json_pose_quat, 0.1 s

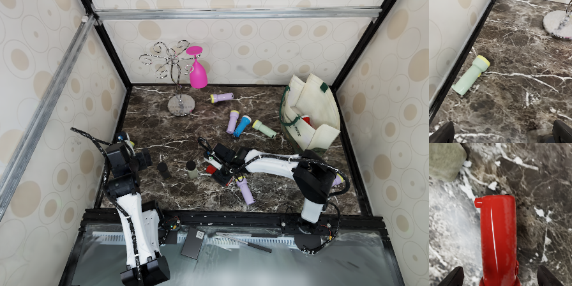R 198 40 47, 17 28 -94, 82 -57 -2, 70. L 206 377 201, 72 23 -65, 30 -95 0, 91. Camera -178 44 985, 49 3 -87, 3 -100 -2
{"right": {"position": [0.198, 0.040, 0.047], "rotation": [0.087, -0.873, -0.458, -0.142], "gripper": 0.070}, "left": {"position": [0.206, 0.377, 0.201], "rotation": [0.064, -0.898, -0.140, -0.412], "gripper": 0.091}}

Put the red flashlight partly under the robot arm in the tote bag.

{"right": {"position": [0.202, 0.050, 0.024], "rotation": [0.087, -0.874, -0.456, -0.143]}, "left": {"rotation": [0.064, -0.898, -0.139, -0.412], "gripper": 0.092}}
